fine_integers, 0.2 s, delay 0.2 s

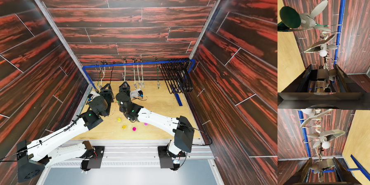R 361 28 356, 100 5 -3, -3 0 -100, 54. L 338 138 363, 100 6 0, 0 -4 100, 53. Camera -47 -63 796, 62 0 -79, -1 -100 0
36128,2796,35615,-12506,11961,-11555,5378,33825,13787,36329,12074,12370,12851,5286

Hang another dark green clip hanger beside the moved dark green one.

36122,2811,35612,-12502,11951,-11556,4164,33737,13901,37621,11778,12331,12732,4207
